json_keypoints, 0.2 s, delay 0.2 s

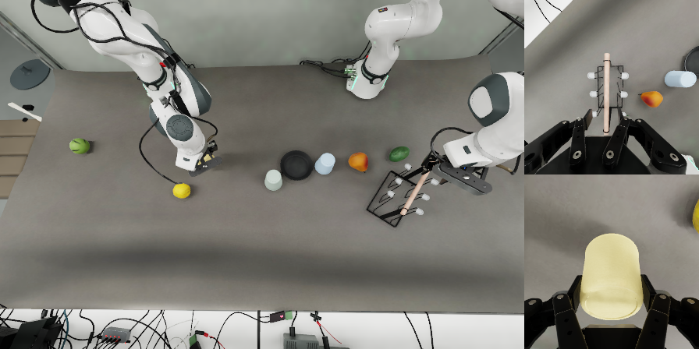R 416 -247 116, -22 -13 -97, 48 -87 1, 69. L 562 568 250, 2 4 -100, -59 -81 -4, 56. Camera 797 35 936, -34 -4 -94, 0 100 -4
{"right": {"points": [442.3, -231.1, 231.6, 394.9, -208.2, 115.0, 437.8, -285.7, 116.0]}, "left": {"points": [559.6, 563.7, 369.7, 539.1, 537.2, 248.3, 584.1, 598.8, 251.3]}}

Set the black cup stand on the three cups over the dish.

{"right": {"points": [434.3, -235.4, 233.1, 395.9, -230.2, 117.0, 419.6, -271.8, 117.1]}, "left": {"points": [574.0, 561.3, 365.1, 550.6, 531.3, 245.2, 595.9, 591.7, 245.0]}}
